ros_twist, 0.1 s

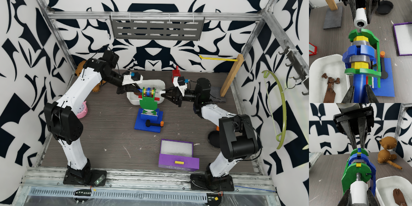R 346 -63 259, 11 99 -4, 99 -11 0, 20. L 357 64 268, 5 -76 -65, -97 11 -21, 15. Camera -169 -36 925, 56 2 -82, 4 -100 0

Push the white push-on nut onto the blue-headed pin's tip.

right_twist: {linear: {x: -0.004, y: 0.010, z: 0.000}, angular: {x: 0.00, y: 0.00, z: 0.00}}
right_gripper: {position: 0.000}
left_twist: {linear: {x: 0.000, y: 0.000, z: 0.000}, angular: {x: 0.00, y: 0.00, z: 0.00}}
left_gripper: {position: 0.000}
